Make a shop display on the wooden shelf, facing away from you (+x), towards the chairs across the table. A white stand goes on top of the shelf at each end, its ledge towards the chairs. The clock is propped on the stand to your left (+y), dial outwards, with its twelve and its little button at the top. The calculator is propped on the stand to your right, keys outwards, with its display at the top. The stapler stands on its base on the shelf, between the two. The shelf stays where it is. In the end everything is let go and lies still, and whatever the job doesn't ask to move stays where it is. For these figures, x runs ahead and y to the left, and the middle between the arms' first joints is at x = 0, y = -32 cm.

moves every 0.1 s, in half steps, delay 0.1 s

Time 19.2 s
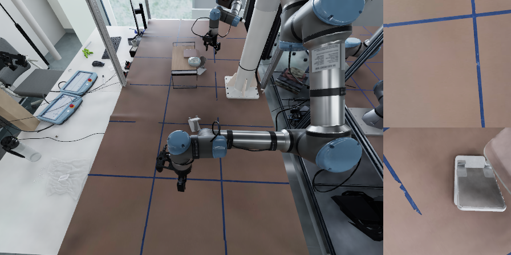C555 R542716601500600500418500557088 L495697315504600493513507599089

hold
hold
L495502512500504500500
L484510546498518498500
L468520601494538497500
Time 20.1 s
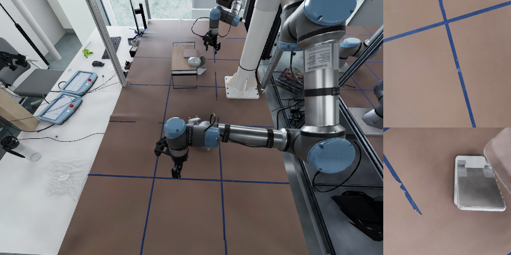C555 R542716601500600500418500557088 L489701336504599488539509592089

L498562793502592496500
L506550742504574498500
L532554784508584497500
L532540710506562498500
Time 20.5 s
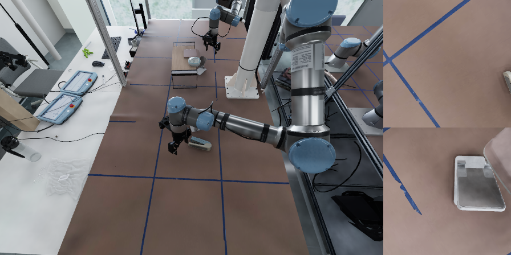C555 R542716601500600500418500557088 L488708367501599488567508574089

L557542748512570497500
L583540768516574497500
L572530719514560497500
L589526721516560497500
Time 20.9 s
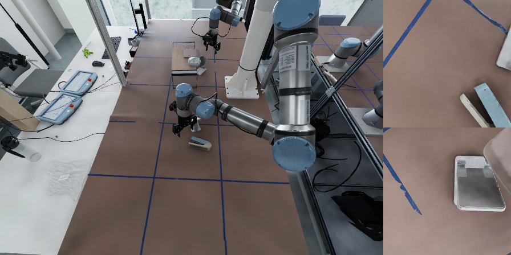C555 R542716601500600500418500557088 L495713396500600492585504552089

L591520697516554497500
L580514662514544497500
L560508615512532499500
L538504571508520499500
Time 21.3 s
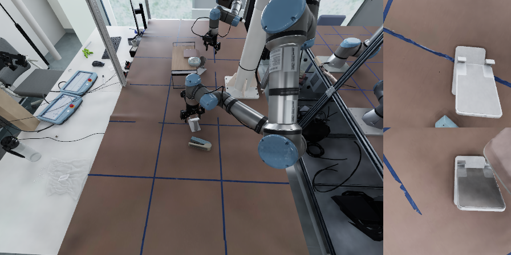C555 R542716601500600500418500557088 L505716418500600498594501533089

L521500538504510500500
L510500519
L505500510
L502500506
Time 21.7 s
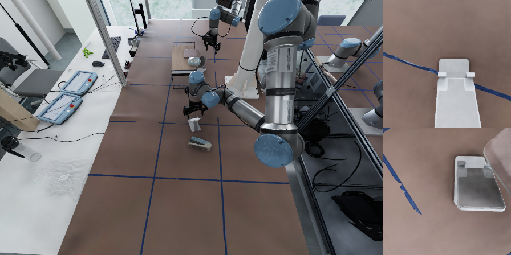C555 R542716601500600500418500557088 L508716423500600500596500529089

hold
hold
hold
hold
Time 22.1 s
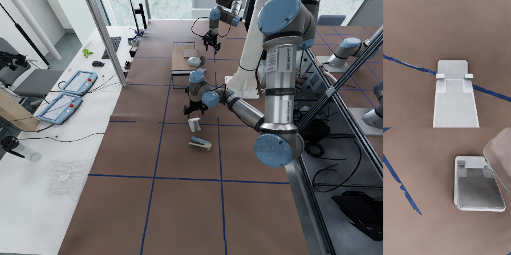C555 R542716601500600500418500557088 L508716423500600500596500529089

hold
R498498498494512499460
R494496495486526497460
R494494495478540496460
R492494495471550494490
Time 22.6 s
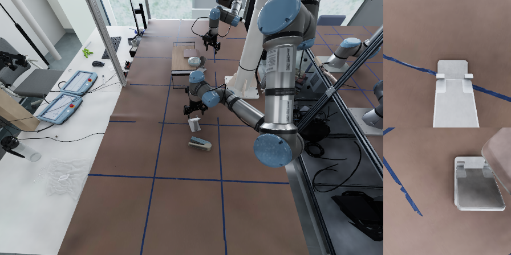C555 R542716601500600496421502562073 L508716423500600500596500529089

R492494495469556495471
R492494495467558493486
R492494495467560493500
R492494497465560493500
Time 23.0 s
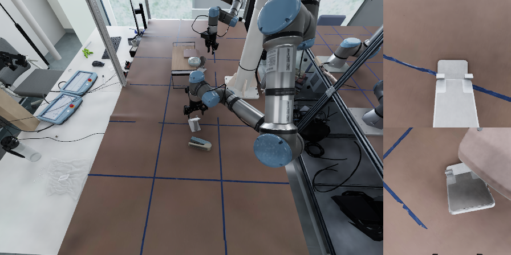C555 R541715600500599483438513577045 L508716423500600500596500529089

R492494497465560493500
R492492497465560495500
R492492497465560495500
R492492497465560495500
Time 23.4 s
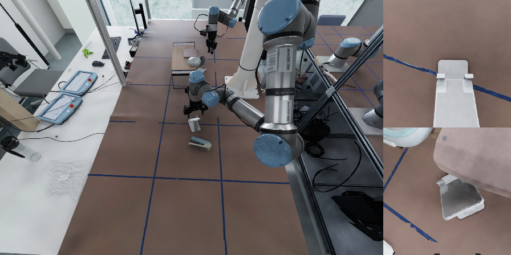C555 R540715599497595470460527588044 L508716423500600500596500529089

R492492495465560493500
R492492495465558493500
R492492495465558493500
R492492495465558493500
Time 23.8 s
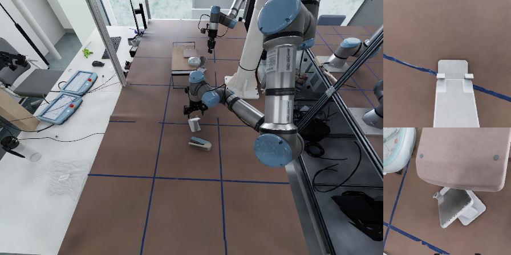C555 R539714599490590458483540590044 L508716423500600500596500529089

R492492497465560493500
R490492497465560493500
R490492497465560495500
R490492497465560495500
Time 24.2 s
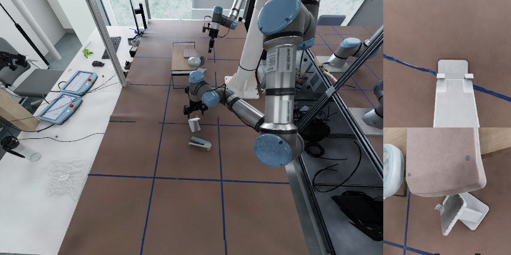C555 R538713598480584449506553585044 L508716423500600500596500529089

R490492497465560495500
R490492497465560493500
R490492497465560493500
R490492497465560493500
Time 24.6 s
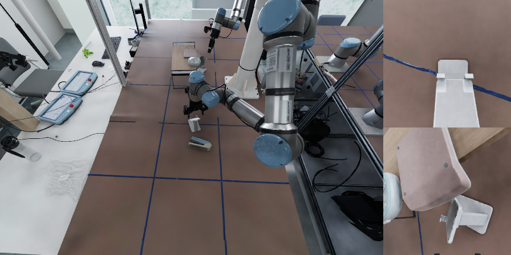C555 R537712597470577444525563574044 L508716423500600500596500529089

R492494499473546494500
R496496498482530498500
R498498500490518499500
R500500500496508498500
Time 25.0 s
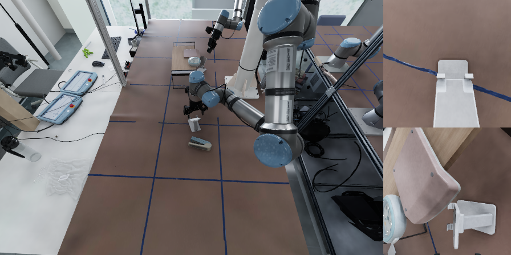C555 R536711597460571443540570559044 L508716423500600500596500529089

hold
hold
hold
hold
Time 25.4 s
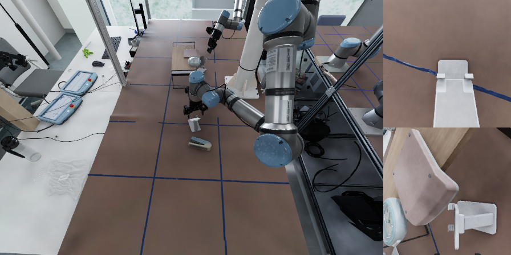C555 R536711597459571443542570557044 L508716423500600500596500529089

R488506503 L499508508
R478510506 L497514516
R468516507500502502500 L496522524
R460518507 L494528529
R464514507 L494526527
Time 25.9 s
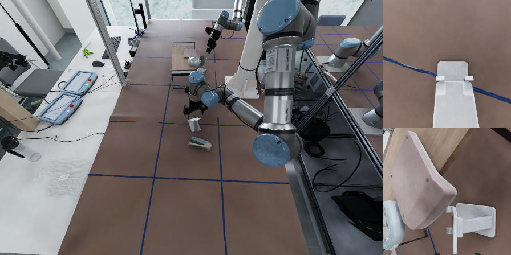C555 R534713598459571443542570557044 L507718425500600500596500529089

R470518497 L496530520
R473522488 L497536512
R476526480 L499542508
R476530474 L500546504
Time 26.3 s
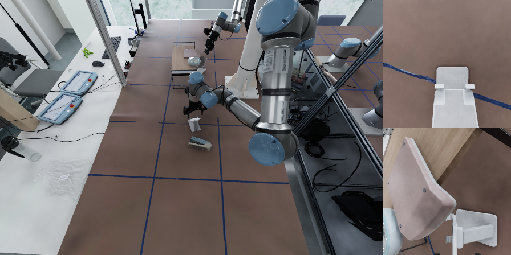C555 R530716597458571443542570557044 L507721427500600500596500529089

R476532472 L500548502
R478534472 L500548502
R478534472 L500550502
R478534472 L500550502
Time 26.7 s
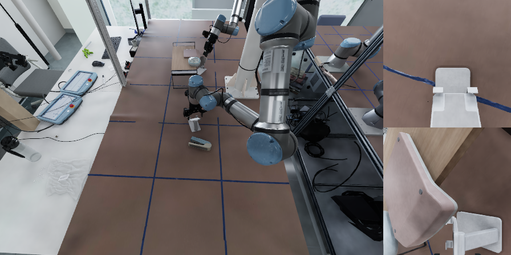C555 R528720594458571443542571557044 L507727427500600500596500529089

R482526477 L500538502
R484522481 L498532502
R487518483 L498526502
R491510489 L498518502
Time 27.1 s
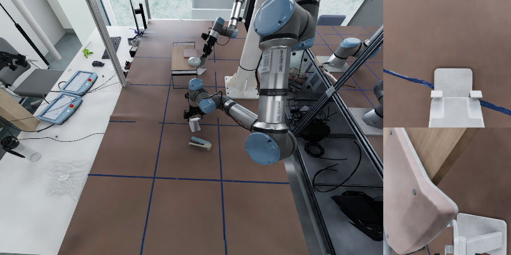C555 R526723592458571443542571557044 L507732427500600500596500529089

R493504493 L500508502
R496500496500500500460 L500504502500500500460
R498500498500500500460 L500500502500500500460
R498498498500500500460 L500500502500500500460
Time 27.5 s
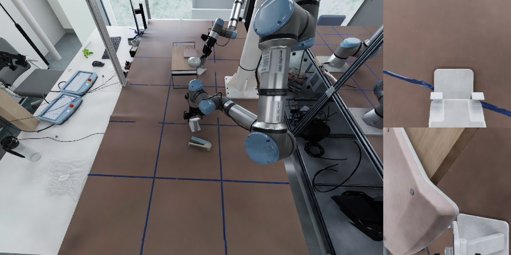C555 R525724591458571443542570557044 L507733427500600500596500529089

hold
R498498498500500500471 L500500502500500500460
R498498498500500500486 L500500502500500500460
R498498498500500500492 L500500500500500500460
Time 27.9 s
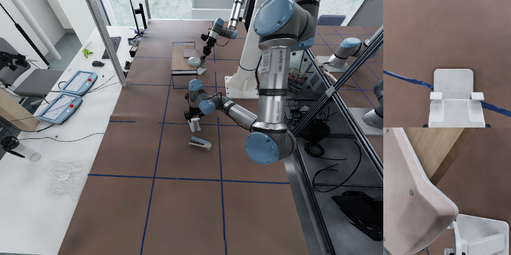C555 R525724591458571444542570557008 L507733427500600500596500529065

R498498498500500500492 L500500500500500500460
R500498500500500500492
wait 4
R502500502 L500488500
R504498502 L500476500
R504496500 L500464500
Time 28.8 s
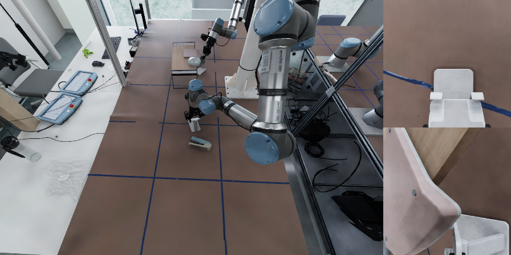C555 R525723591458571443542570557008 L507733427500600500596500529065

R506494500 L498456500
R506492500 L498452498
R508492499 L498450498
R508492499 L498448498
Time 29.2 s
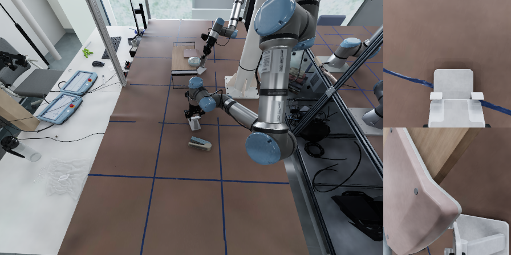C555 R525723591458571444542570557008 L507728427500600500596500529065

R506492500 L500454498
R516492501 L497460508500496500490
R524492500 L496464518500492500490
R532492501 L492468527500488500490
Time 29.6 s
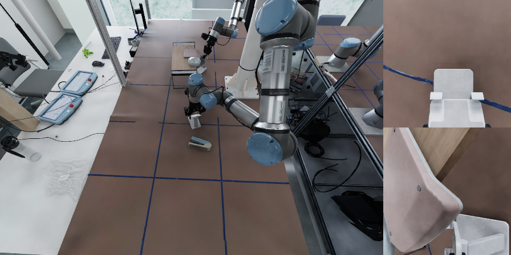C555 R527721591458571444542570557008 L507722428500600500595500530065

R538492501 L491468535500484500490
R540490501 L489468537502484502490
R542490500 L489468539502482502490
R544490500 L489468541502482502490
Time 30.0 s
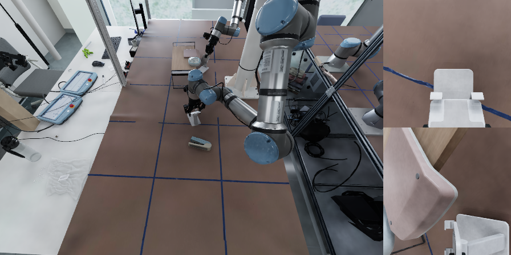C555 R531721591458571444542570557008 L506719431500600500594500535065

R544490502 L489470541500482500490
R534492501 L491476531500488500490
R552462502 L485456559500476500490
R572432502 L477436590500462500490
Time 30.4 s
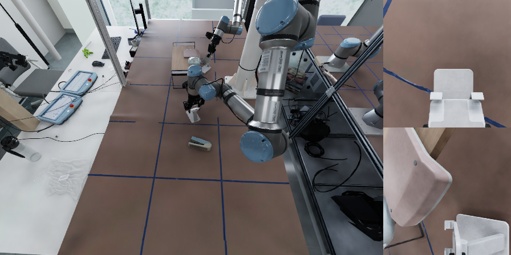C555 R536719591458571444542570557008 L505716437500600500591500542065

R562400503500514500492 L472414621500450500490
R546376502500530500492 L468400641500440500490
R526398502500530500492 L473418613500452500490
R512390503498538500492 L474414617500450500490
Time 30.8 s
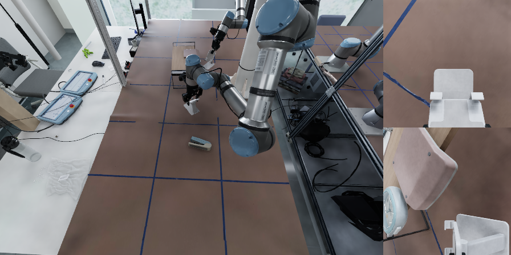C555 R543707592454571447546570554008 L502706451500600500580500560065

R504384502498544500492 L472412621500448500490
R492376505498552500492 L469402635500442502490
R483372507500556500492 L466394647500438502490
R483402507500544500492 L471418615500450500490
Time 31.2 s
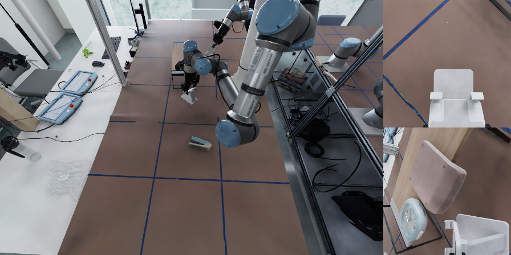C555 R544694592445571456556570544008 L499696466500600500565500576065

R481428508500532502492 L477436586500462500490
R481452508500522502492 L485456557500474500490
R481468508500514502492 L489468541500482500490
R481478508500512500492 L491474533500486500490
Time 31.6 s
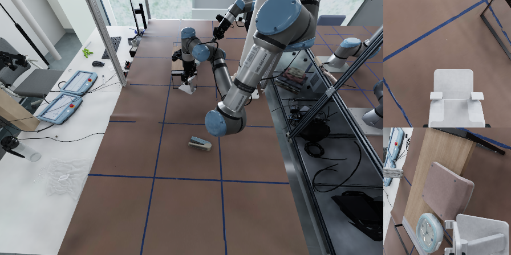C555 R541685593440571464561570537008 L496689476500600500553500585065

R481482508500510500492 L490478527500488500490
R481484508500508500492 L492482523500490500490
R482486505498506500492 L492484521500490500490
R484488505498506500492 L494486519500492500490
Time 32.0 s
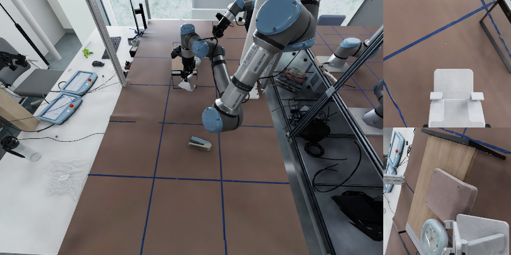C555 R539683594438571467562570534008 L496686480500600500549500587065

R486490503 L493486517500492500490
R488490503 L493488515500492500490
R488492503500504500492 L493488513500494502490
R490492503 L495490510500494502490
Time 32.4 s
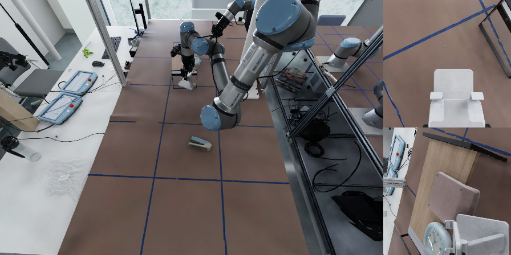C555 R537682595437571467563571533008 L495685482500600500546500589065

R490494503500504500492 L495490510
R492494503 L495492508500496500490
R492494501 L497492508
R494494500500504500492 L497494508500496500490
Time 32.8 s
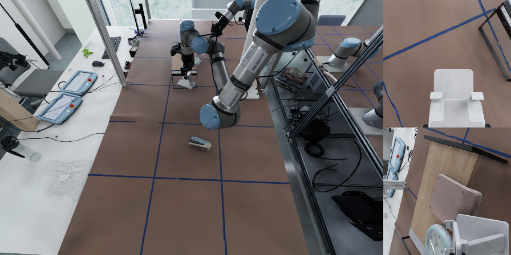C555 R536681595437571468563571532008 L495684483500600500544500590065

R494494500 L497494506
R494496500 L497494506
R494496500 L497494506500496500490
R494496500 L497494506
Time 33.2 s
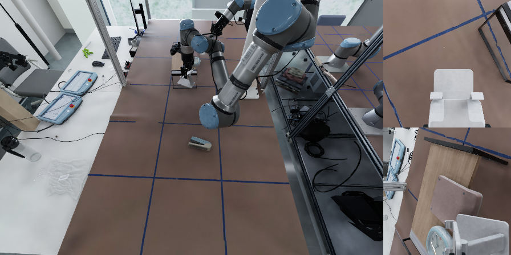C555 R536680595437571469563571531008 L495683484500600500543500590065

R494496500500504500492 L495494506
R494496500 L495494506500496500490
R494494500 L495494506
R494494500 L496492504
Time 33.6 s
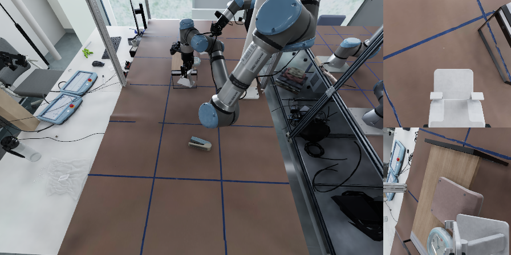C555 R535680595436571470564570531008 L494683485500600500542500591065

R494494500 L496492504500496500490
R494496500 L496494504
R496498500 L496496502
L496496500
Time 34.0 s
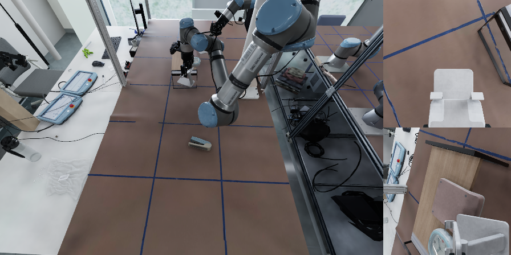C555 R535679596436571470564571530008 L494682486500600500541500591065

L496498500
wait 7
L495502514500496500490
L482504552500486500490
L463508607500472500490
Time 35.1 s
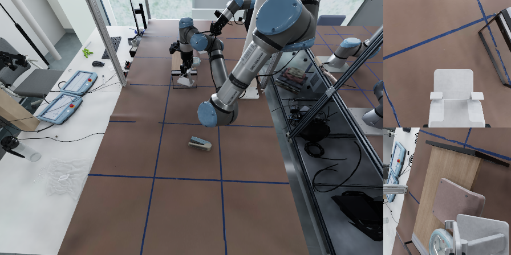C555 R534679596436571470564571530008 L493682486500600500540500592065

L448508669500458500490
L440502720500446500490
L441490754500438500490
L459488702500452500490
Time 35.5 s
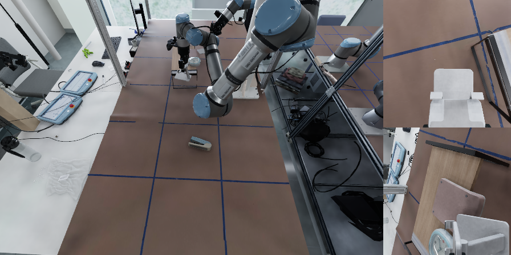C555 R534679596436571470564571530008 L487683504500600500525500597065

L468478699500452500490
L479474678500458500490
L486476650500464500490
L493482607500474500490
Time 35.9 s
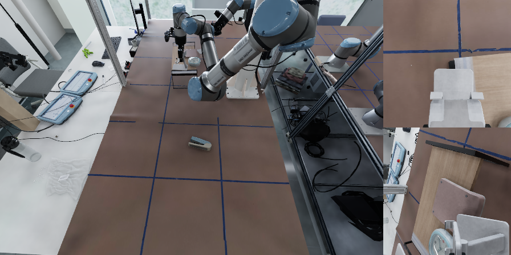C555 R534679596436571470564571530008 L482680531500600500502500600065

L498488566500484500490
L501494536500492500490
L501498518
L503500510
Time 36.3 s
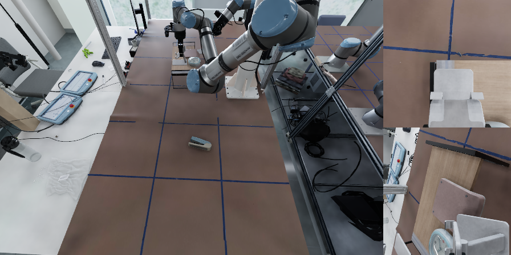C555 R534679596436571470564571530008 L481678538500600500495500600065

L502500506
L502500504
hold
hold
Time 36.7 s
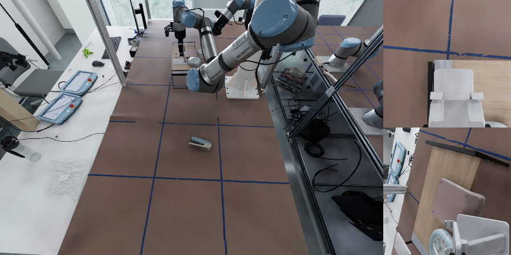C555 R534679596436571470564571530008 L481678539500600500495500600065

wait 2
R463472513500516498492
R424446528500530498492
R389420541500544498492
R366404551500554498492
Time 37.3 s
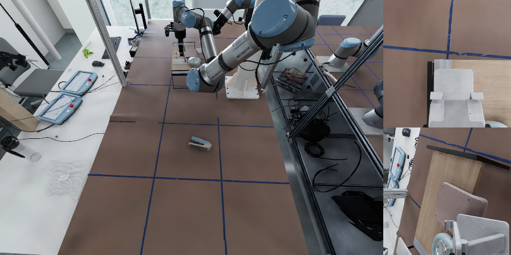C555 R529676597434571475566570526008 L482678539500600500495500600065

R354394558500558498492
R386416548498546498492
R384412548498546498492
R419436535498534498492
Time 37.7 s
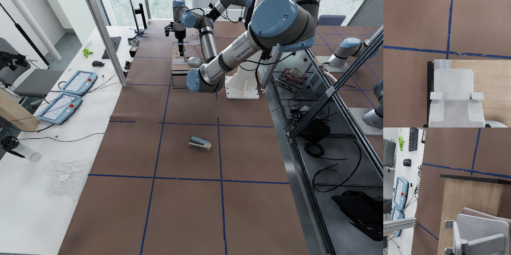C555 R513665603431572490571570511008 L482678539500600500495500600065

R444456523500524500492
R467472515500514500492
R483486507500506500492
R492492503
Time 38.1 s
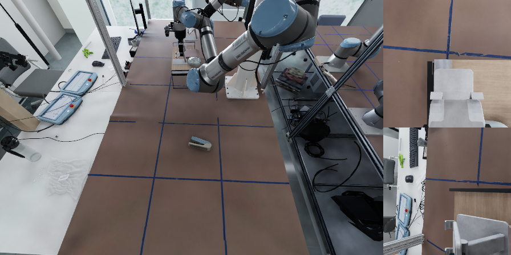C555 R506660606431572497572569504008 L482678539500600500495500600065

R496496500
hold
hold
hold
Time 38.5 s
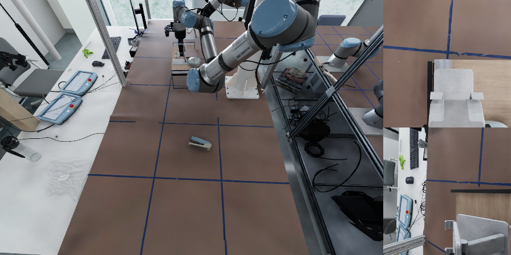C555 R506659606431572497572569503008 L482678539500600500495500600065

hold
R488508503
R457526510
R414546525
R373562543
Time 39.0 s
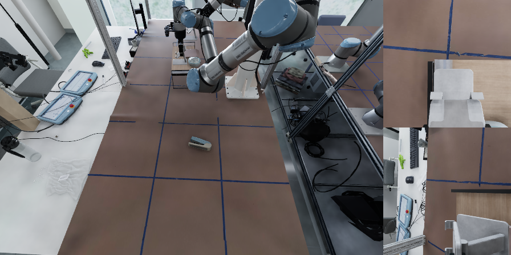C555 R503661607431572497572569504008 L482678539500600500495500600065

R352562556
R366550555
R401534544
R438518529
